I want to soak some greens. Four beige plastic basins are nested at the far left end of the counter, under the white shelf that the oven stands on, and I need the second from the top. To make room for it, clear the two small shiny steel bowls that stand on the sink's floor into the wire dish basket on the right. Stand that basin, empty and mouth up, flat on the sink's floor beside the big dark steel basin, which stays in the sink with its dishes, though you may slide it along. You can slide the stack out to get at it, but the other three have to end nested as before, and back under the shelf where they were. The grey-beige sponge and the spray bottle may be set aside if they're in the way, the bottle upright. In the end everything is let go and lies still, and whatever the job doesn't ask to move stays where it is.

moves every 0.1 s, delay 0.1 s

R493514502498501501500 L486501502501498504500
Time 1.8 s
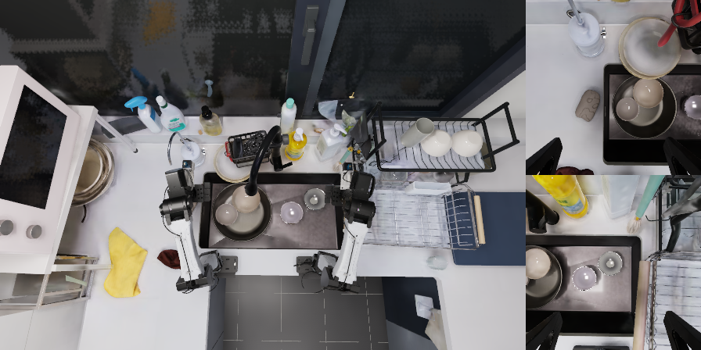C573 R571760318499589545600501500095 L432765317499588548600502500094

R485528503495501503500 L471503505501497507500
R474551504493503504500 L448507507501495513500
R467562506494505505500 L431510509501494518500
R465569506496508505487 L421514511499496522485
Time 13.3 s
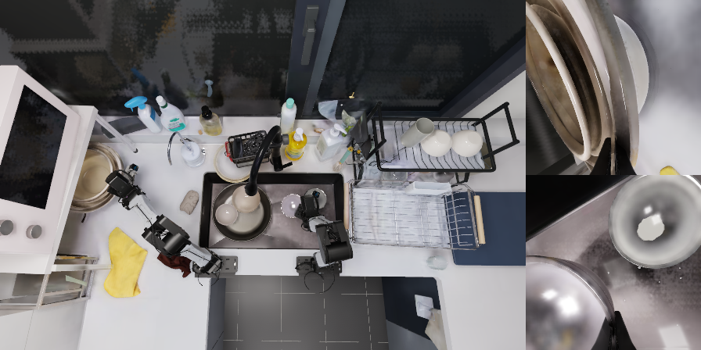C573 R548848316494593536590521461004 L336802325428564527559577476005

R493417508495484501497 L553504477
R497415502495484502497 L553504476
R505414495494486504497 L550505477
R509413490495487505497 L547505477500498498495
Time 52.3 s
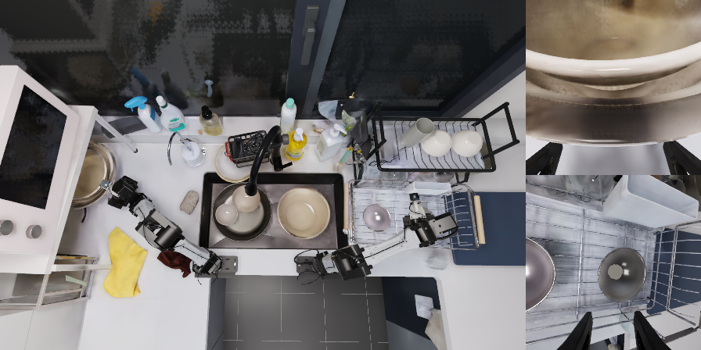C573 R648778294539585535591458503040 L329819326420550533539501592094

L474500516499503501500
L480505514498503500500
L482503513
L481500515
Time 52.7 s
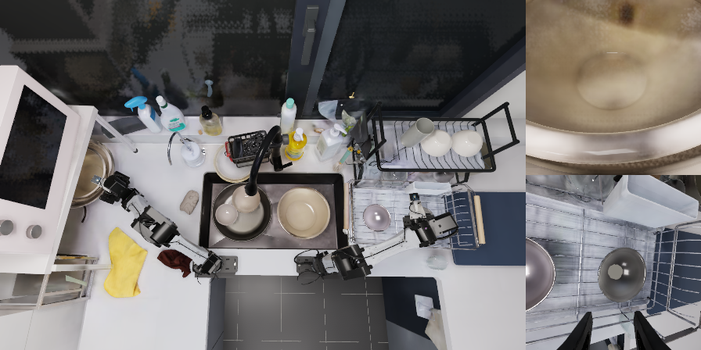C573 R648778294539585535591458503040 L319819331419548534539501592094

L485497512
L490496509
L505496501
L516496496
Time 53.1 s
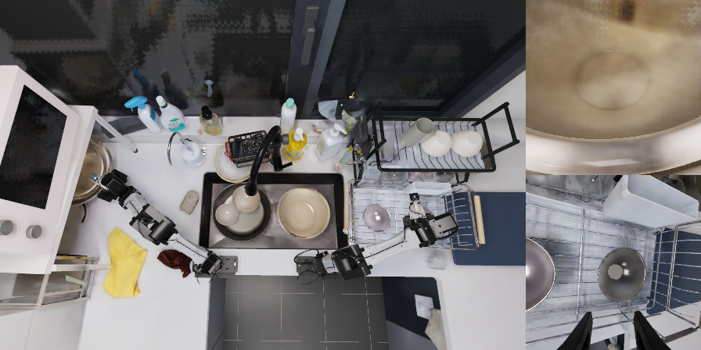C573 R648778294539585535591458503040 L316819333419549534539501592094

L533494489
L543483485501502503500
L545458487503502506500
L544442489505501509500
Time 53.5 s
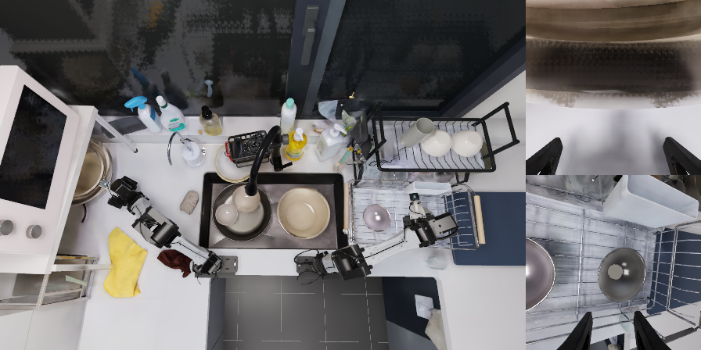C573 R648778294539585535591458503040 L328826326423555532540503591094

L541435488505500509500
L541436485505499507500
L534448486503499504500
L530462486
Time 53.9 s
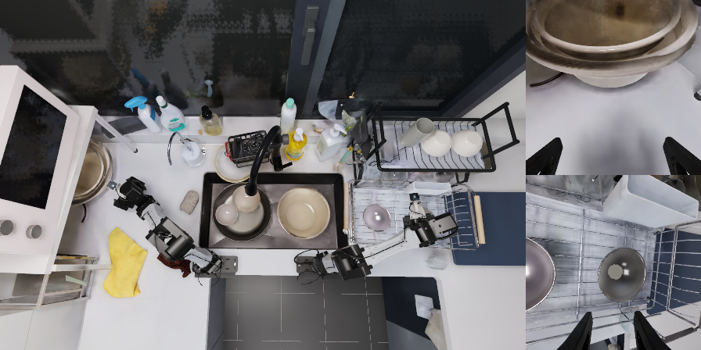C573 R648778294539585535591458503040 L341810323420549535542502591094

L519483490
L511498493498499498500
L505504497498499498500
L503503498
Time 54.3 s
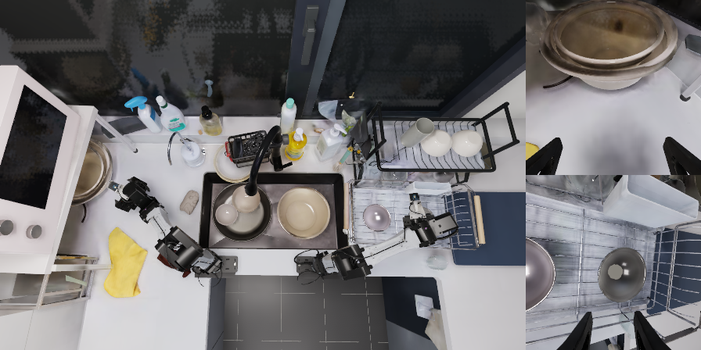C573 R648778294539585535591458503040 L348800320419547536541501591094

L502500499
hold
L502499500
L502498500
L501498501
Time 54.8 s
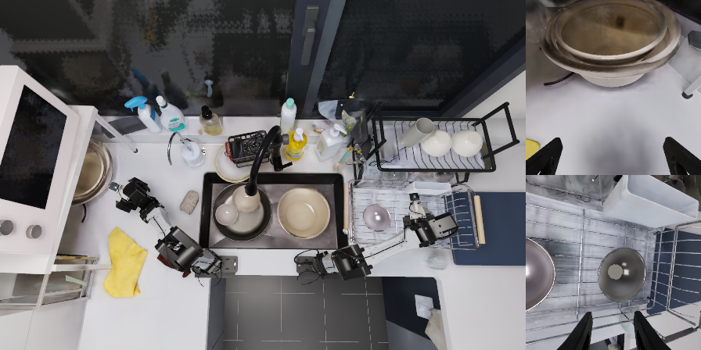C573 R648778294539585535591458503040 L348801319419548535541502591094

L501498500
L500498500
L500497500
L500497500
L500497500
L500497500
L500497500
L500497500
L500497500
L500497500
L500497500
L500497500
L500498501
hold
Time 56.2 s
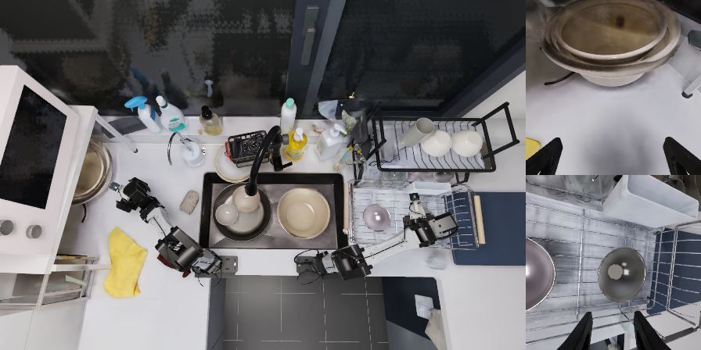C573 R648778294539585535591458503040 L348800319419548535541502591094

hold
hold
hold
hold
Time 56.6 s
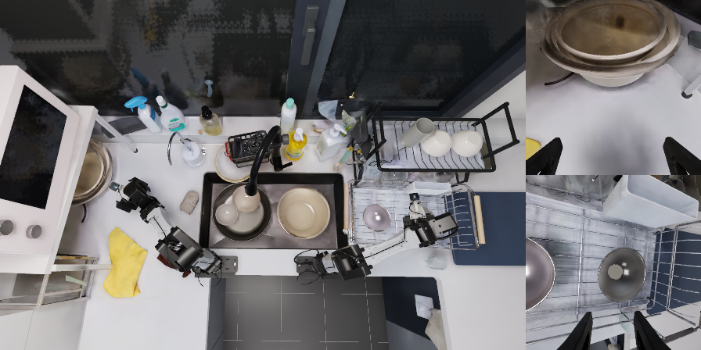C573 R648778294539585535591458503040 L348800319419548535541502591094

done
